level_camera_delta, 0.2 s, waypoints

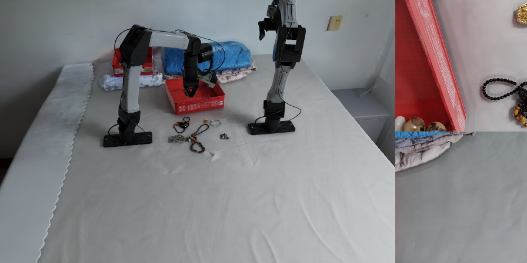R 330 555 1380, -8 88 46, 99 2 12, 92. L -29 748 1210, 0 100 -1, 5 0 -100, 14. Camera 856, 0 62 78, 100 0 0

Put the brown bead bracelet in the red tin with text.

R500500500 L489496542501492499495
